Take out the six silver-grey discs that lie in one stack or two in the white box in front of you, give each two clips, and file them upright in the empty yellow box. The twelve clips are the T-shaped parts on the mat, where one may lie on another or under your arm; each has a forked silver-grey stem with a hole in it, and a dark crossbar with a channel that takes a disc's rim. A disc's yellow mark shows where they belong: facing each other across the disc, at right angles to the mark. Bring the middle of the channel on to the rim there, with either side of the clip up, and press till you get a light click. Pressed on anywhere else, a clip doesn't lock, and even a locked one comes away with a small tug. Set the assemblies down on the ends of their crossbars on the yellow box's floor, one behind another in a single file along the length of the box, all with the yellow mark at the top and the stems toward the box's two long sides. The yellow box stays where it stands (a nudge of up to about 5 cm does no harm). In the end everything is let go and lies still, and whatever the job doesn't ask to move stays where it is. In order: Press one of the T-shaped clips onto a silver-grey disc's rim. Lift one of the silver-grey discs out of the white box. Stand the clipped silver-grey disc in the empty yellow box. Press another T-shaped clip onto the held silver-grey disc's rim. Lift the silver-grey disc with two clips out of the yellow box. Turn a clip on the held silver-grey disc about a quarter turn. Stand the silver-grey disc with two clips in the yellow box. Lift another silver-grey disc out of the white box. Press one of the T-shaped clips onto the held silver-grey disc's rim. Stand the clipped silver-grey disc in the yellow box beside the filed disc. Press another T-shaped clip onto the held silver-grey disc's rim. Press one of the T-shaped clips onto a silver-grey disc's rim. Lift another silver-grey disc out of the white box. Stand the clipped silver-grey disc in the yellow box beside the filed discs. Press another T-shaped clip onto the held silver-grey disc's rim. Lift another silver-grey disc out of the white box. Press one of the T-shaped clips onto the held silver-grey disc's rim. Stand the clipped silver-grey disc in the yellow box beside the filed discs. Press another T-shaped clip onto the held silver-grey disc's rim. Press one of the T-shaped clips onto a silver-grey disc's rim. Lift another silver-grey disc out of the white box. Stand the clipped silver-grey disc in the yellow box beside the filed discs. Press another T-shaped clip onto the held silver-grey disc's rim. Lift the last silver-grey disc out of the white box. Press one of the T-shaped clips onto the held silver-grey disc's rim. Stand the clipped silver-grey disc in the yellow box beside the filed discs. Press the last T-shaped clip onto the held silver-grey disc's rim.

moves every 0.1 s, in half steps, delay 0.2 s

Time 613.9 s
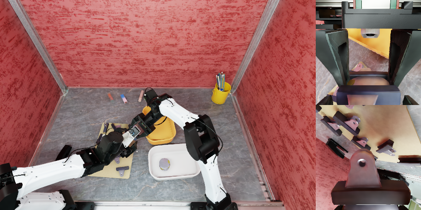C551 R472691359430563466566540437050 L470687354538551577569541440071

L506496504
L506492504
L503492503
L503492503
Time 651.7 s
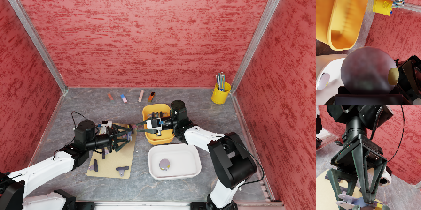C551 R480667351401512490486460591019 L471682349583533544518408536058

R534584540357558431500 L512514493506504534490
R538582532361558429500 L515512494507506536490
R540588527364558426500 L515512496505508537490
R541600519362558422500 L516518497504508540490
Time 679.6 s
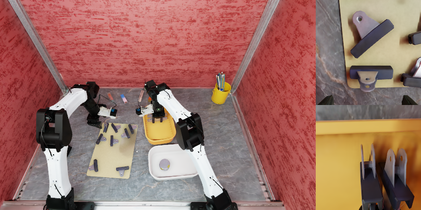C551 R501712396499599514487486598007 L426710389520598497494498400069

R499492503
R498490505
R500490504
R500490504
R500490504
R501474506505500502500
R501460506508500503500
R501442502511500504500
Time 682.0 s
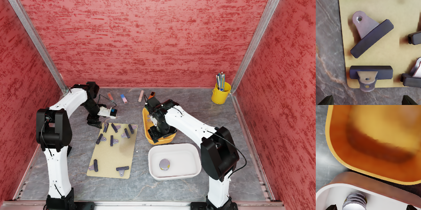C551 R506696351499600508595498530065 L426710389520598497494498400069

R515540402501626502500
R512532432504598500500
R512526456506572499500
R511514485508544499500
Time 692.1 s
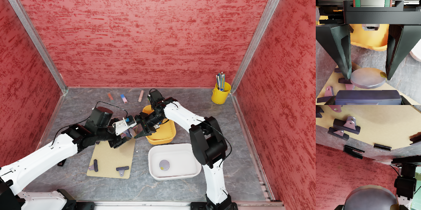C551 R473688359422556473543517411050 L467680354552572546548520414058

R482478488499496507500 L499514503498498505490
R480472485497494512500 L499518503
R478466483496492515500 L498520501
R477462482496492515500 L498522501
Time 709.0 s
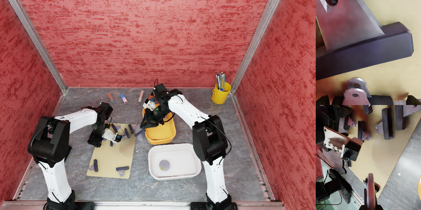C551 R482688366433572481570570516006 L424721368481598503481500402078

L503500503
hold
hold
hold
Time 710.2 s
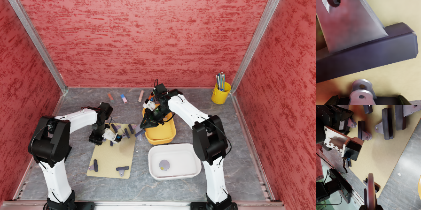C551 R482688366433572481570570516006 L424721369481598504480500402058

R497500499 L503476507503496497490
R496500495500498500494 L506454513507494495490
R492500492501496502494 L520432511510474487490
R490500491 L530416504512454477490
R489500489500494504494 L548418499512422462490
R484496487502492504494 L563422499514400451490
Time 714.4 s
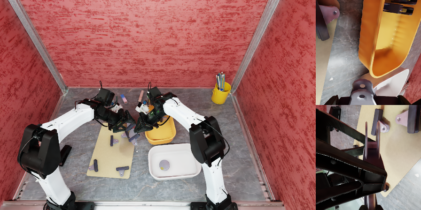C551 R475687360431567475564574523006 L469692368564576512571436529058

R497500512499506498494 L502500490
R497500512499508498494 L505500487496506502490
R497502514499508498494 L506498489497508499490
R496502515499510498494 L505498487497508499490
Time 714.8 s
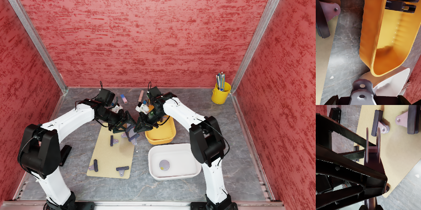C551 R475687360430567475564574522006 L469692367564576511571436529058

R498502520504506498494 L508498483495510498490
R498500525511504500494 L510498478489510496490
R496500530513506501494 L510498472488510497490
R496500537515506500494 L510498467488508497490
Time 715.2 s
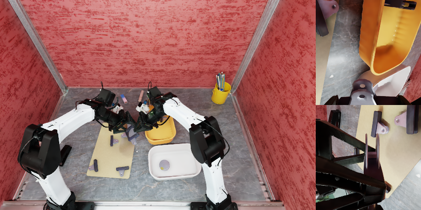C551 R475687360430567476565574519006 L469692367564576510572436528058

R495498535513508499494 L510502472490506498490
R493496535511510500494 L512504471490504498490
R495496528509506501494 L507504480493504499490
R496498521509504501494 L503502486494504501490
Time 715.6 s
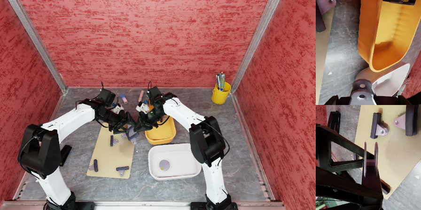C551 R475687361430568477565574519006 L470692365565576508571436528058

R496498521509502501494 L503500486494504501490
R497498523510502502494 L503500486494504501490
R496498521510502502494 L503500486494504501490
R496498521509502501494 L504500485494504501490
R497498523509502501494 L504500485494504501490
R497498523510502502494 L503500486494504501490
R496498521510502502494 L503500488494504501490
R495498519509502501494 L504500489496504500490
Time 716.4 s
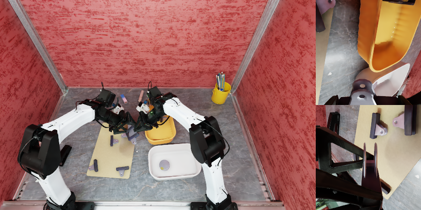C551 R475687361430568477565574518006 L470692365565575508571436528058

R495498519511502500494 L505500491
R495498519511502500494 L506500493
R497500519509502501494 L506502493
R496500517509502501494 L506502493495502498490
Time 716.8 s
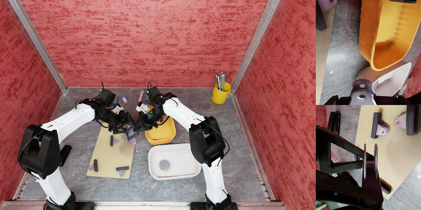C551 R474687361430568477565574518006 L470692365564576508572436527058

R496500515507502501494 L505504491494502496490
R496500515507502501494 L505504491494502496490
R500500504503500501494 L504502498497500497514
R502500495500500500494 L498500505500500500512
R502500495 L500500504500500500511
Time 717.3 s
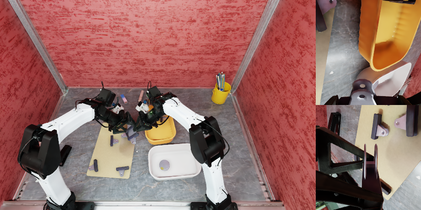C551 R474687361430568477565574519006 L469692365564576508572436527058

R501500493 L503498507
R503500492 L505500507
R503500492 L506500508
R503500492 L506500508
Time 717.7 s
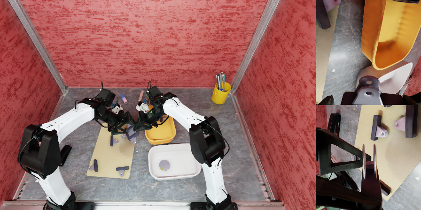C551 R474687362430568478565573519006 L469692365563577507573438529069

R502500490 L506500508
R513512486515490494494 L491480510505502496500
R524524481530480489494 L477460508507502497500
R546532485551464478494 L448468485521516504500
R559536486565450468494 L419486467539530514500
R574522505574432453494 L392512446554548525510
R587508521577420441494 L378534439567560534510
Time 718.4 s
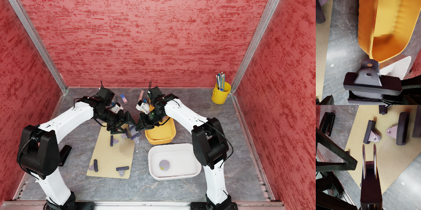C551 R477689363434574487565565540006 L467689362565576504574436522069

R596486541569412431494 L373554443575574544505
R605480553558408423494 L371566447580584550500
R609508551540406415494 L370566451577590552500
R617542539525408407494 L368564452573590554500
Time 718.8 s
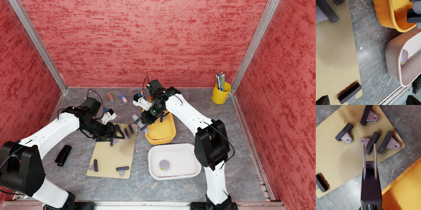C551 R484682373452587509552520583006 L453693349559581504580442482078

R613574519509414409494 L372562450565592550500
R601590502499420416494 L372562446559594551500
R580594489489438433494 L381560446548590547500
R561590489484454448494 L389556445540584544500
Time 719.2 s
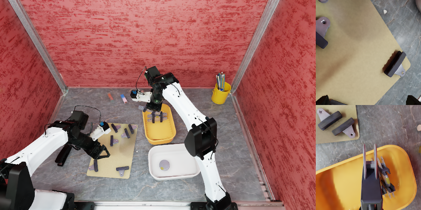C551 R494680387478595523514479597006 L437701339548588507568468434078

R545576487482472464494 L411544460530564535500
R535568485480486474494 L430534473521544528500
R528554479479494481494 L450522489514526522500
R525548472478498483494 L462518497510512518500
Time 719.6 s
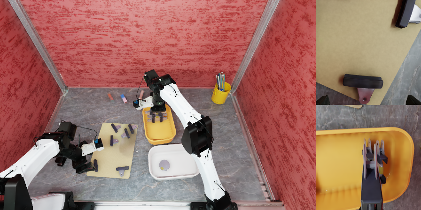C551 R500687390492597524488475596006 L425707331539592507541489410078

R524544470477500486494 L467514499506504515500
R525542467477500486494 L468512501506498515500
R523542466475500487494 L468512503504494514500
R523542466475502487494 L470512502504494514500
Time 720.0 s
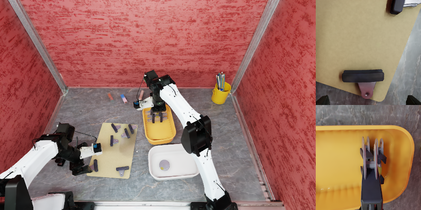C551 R500688391493597525485474596006 L423708330538592506531494405078

R523538466477502488494 L475510502503494512500
R523528466480502489494 L482506503504496509500
R518514471486502493494 L489502505502498506500
R514510477489500494494 L495500504
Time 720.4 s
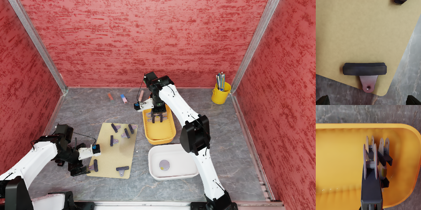C551 R501692391495598521485479596006 L420709330533594508533496406078

R508506483492500497494
R505500491
hold
hold
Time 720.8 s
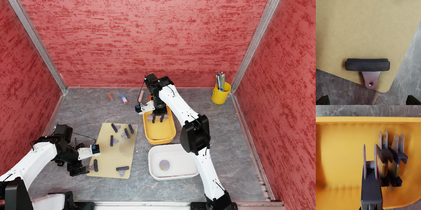C551 R503693388498599515484485598006 L419710330531595509534497406078

R498494501
R496492502
R496492502
R496492502
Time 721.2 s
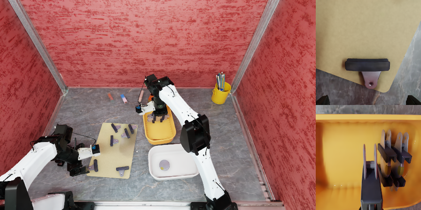C551 R503694387499599514484486598006 L419710330531595508534497406078

R496492502
R496492502
R496492502
R496492502
R496492502
R496492502
R498494501
R495516504498504501494
R494538507494508501494
R495568509488508498494
R497598512484506498494
R497608512481504497494
R500606511482504494494
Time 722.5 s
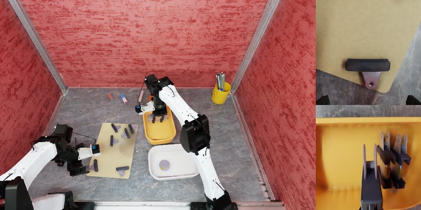C551 R503695388498599514486486598006 L419710330531595508534497406078

R502582506485502496494
R501558502489502496494
R501540502493502499494
R501534502495502498494
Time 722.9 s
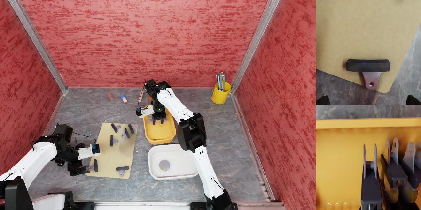C551 R502706389499600508487492599006 L419710330532595509534497406078

R501534502495502498494
R502534499492500497494
R503534497492502497494
R505534496492502497494
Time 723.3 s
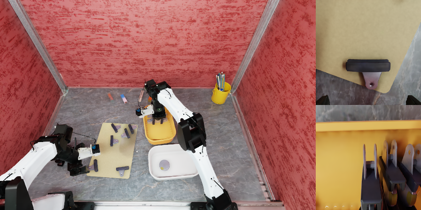C551 R502707390498600509487491599006 L419710330532595509534497406078

R506532493491500495494
R505526496494500496494
R504518494
R503504497
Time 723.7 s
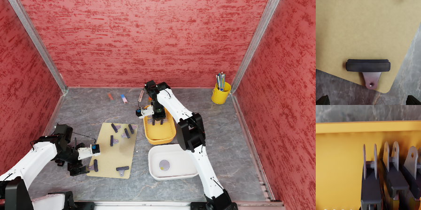C551 R502709390499600507487493599006 L419710330532595509534497406078

R501496497
R501496497
R501496497
R501498497
R501498497
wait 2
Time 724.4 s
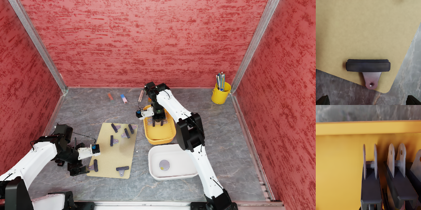C551 R502711390500600505487495599006 L419710330532595509534497406078

hold
hold
hold
hold
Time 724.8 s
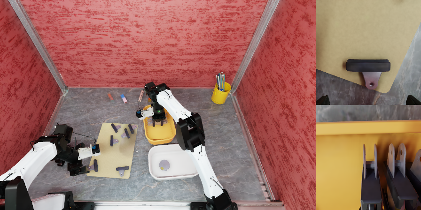C551 R502711390500600506487494599006 L419710330532595509534497406078

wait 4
R502498499500500500514
R502498499500500500512
R502498499500500500510
R498492505
R497490508
R497490508
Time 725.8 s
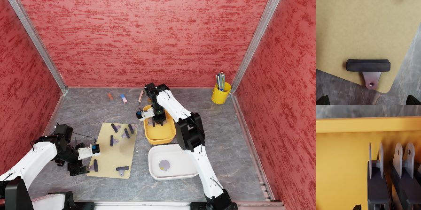C551 R503712389501600504487496599017 L419710330532595509534497406078

R497490508
R496490506
R496476506505500502500
R498462505508500503500
R498440505511500506500
R501426502514500507500
R502412499517500508500
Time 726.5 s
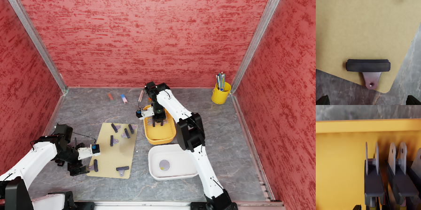C551 R502710389499600506487494599017 L419710330532595509534497406078

R502408499517500508500
R508430477512510508500
R510456457508518508500
R515490409500540511540
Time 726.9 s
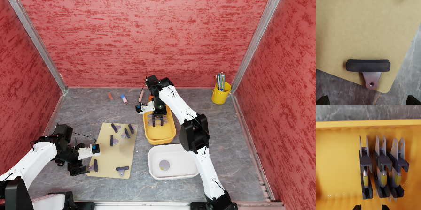C551 R502697390495599514488485598017 L419710330532595509534497406078

R514506381498558516540
R503512364499574522530
R490506369502582525509
R489512372501592528505
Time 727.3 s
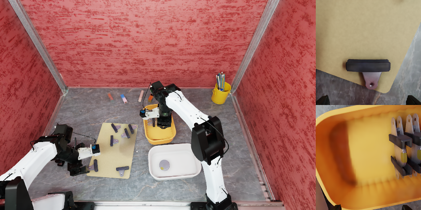C551 R509694371497599511507490599058 L419710330532595509534497406078

R493522368497598528500
R499542366492588523500
R501554369490578517500
R498550403493558514500
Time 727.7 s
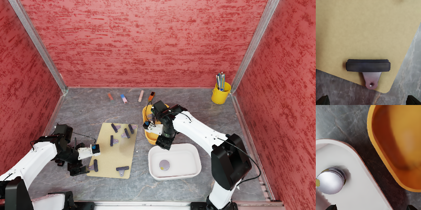C551 R511696346494599512546492589065 L419710330532595509534497406078

R496542434494544511500
R491526473498528510500
R489516494501518506500
R487512501501510506500
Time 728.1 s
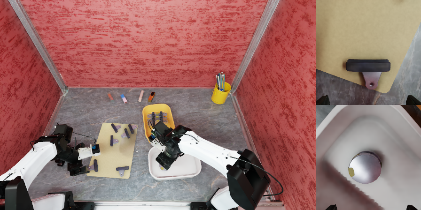C551 R514702329494599509569498573065 L419710330532595509534497406078

R489512500500504504500
R490512498
R490512498
R492510497
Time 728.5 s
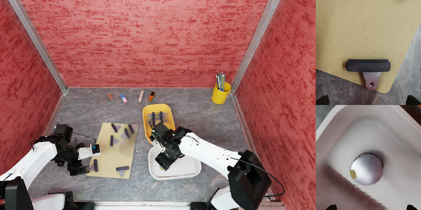C551 R513702330492599510572498570065 L419710330532595509534497406078

R495508498
R497506499
R500506500
hold
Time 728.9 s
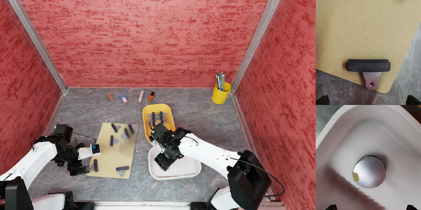C551 R512703329491599510572499570065 L419710330532595509534497406078

R502504499
R502504499
hold
hold
hold
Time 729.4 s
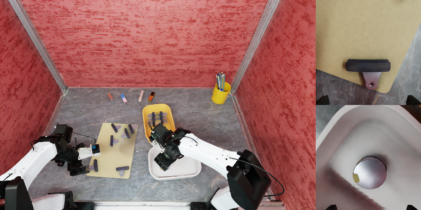C551 R512703330491599510572500570065 L419710330532595509534497406078

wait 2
R498516501499490498500 L510518502
R495532504498480496500 L517536504
R493548505498470494500 L520552502
R490556507498464496500 L522562499497500499500
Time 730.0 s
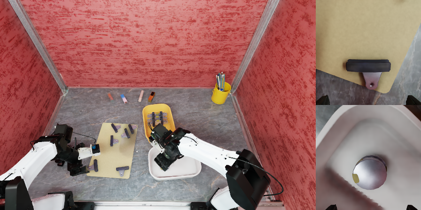C551 R512704329492599509571499571065 L420710331532594509534498406078

R486548513503468501500 L515552504500500500500
R481540517504472505500 L511542511
R485530515504482505500 L508530509
R488524512504490505500 L504526500
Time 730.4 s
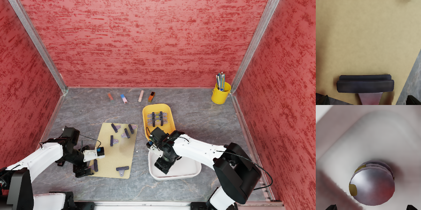C551 R512713329495600505560499580065 L423718331532594507532496405078

R494518507503494503500 L502520495
R497512503 L501514491
R497506503 L502512488
R497502503 L501512487
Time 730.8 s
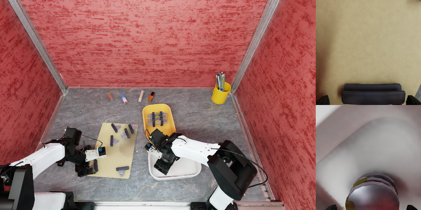C551 R511717330493600506555499583065 L423720333532594509533498405078

L501512487
L500512485
L501510487
L499506494
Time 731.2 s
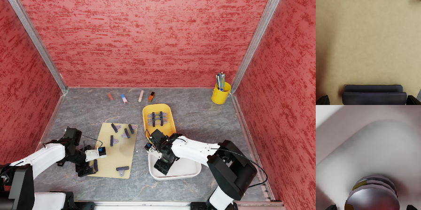C551 R510718330492600506555499584065 L423721333532594510533498406078

hold
hold
hold
R500500500497500499478 L497500499500500500460
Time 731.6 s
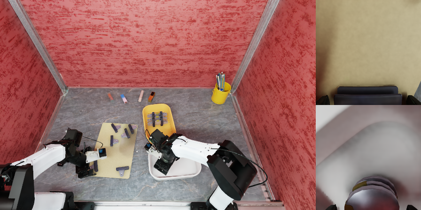C551 R510718330492599506554499584065 L424721331532594508533497406078

R500500500498500501478 L499500498500500500460
R500500500500500500488 L499500498500500500460
R498498501500500500494 L499500498500500500460
R500498500500502500494 L499500498500500500460
